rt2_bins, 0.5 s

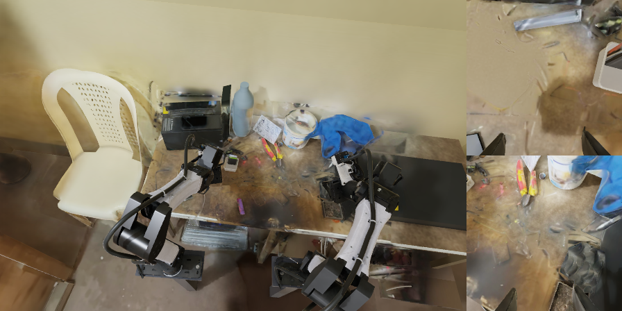R 258 -280 197, 62 28 -73, 40 -92 -1, 44. L 321 143 68, 50 4 -87, 17 -98 5, 63. Camera -150 32 970, 53 2 -85, 7 -100 2

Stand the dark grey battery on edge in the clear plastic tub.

0 128 128 128 128 128 128 133 105 160 130 115 194 149 77
